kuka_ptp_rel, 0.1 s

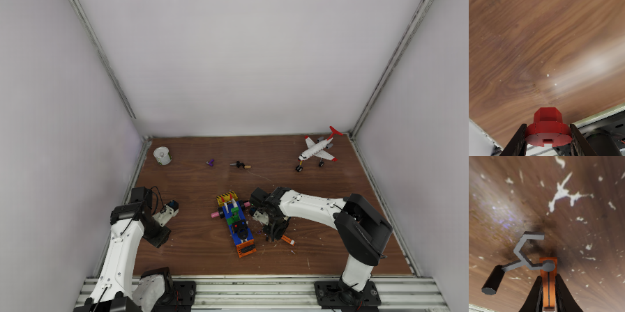R joints 48 104 66 -57 4 -6, 200 -96 26, -2 -12 -99, 81 -58 6, 16. L joints 11 58 46 -71 2 43, 160 332 108, 11 0 -99, -53 -85 -6, 43. Camera -110 37 879, 64 3 -77, 1 -100 -4

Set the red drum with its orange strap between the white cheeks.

R: PTP_REL {A1 -0.12, A2 -0.12, A3 -0.09, A4 0.11, A5 -0.10, A6 -0.13}
R: GRIP(11.6)
L: GRIP(33.5)
